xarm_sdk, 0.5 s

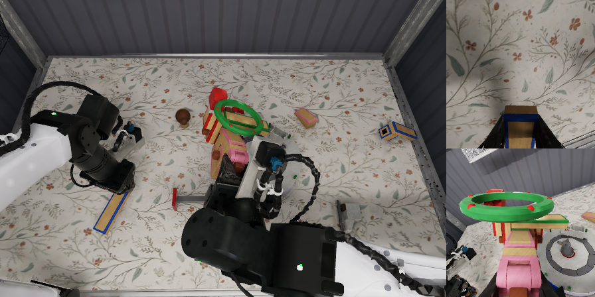R 227 -25 261, 96 8 -27, -2 -93 -36, 31. L 263 216 74, 1 -16 -99, -40 -91 14, 31. Camera 3 4 709, 49 -2 -87, -1 -100 2
right.set_servo_cartesian([227.2, -25.5, 260.5, -127.4, -63.3, -50.7])
right.set_gripper_position(284)
left.set_servo_cartesian([263.1, 216.4, 74.3, 171.8, -4.4, -23.2])
left.set_gripper_position(280)

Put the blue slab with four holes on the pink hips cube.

right.set_servo_cartesian([227.2, -25.4, 260.6, -127.7, -63.2, -50.4])
right.set_gripper_position(0)
left.set_servo_cartesian([272.6, 148.8, 134.6, 156.2, -22.5, -35.6])
left.set_gripper_position(0)
